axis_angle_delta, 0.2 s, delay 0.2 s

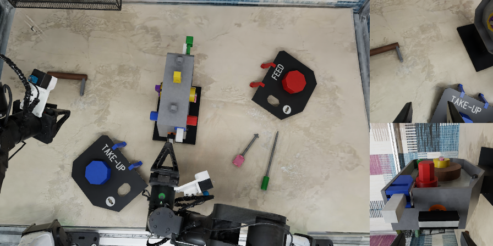R 229 28 150, 100 -9 0, 0 1 -100, 58. L 301 286 212, 56 -35 -75, -41 -90 12, 33. Camera 33 -11 1002, 30 0 -95, 3 -100 1

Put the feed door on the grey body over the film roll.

right position: -0.5 0.1 -0.6; rotation: -0.97 0.24 0.06 0.9; gripper: 5.9
left position: 0.0 0.0 0.0; gripper: 3.3
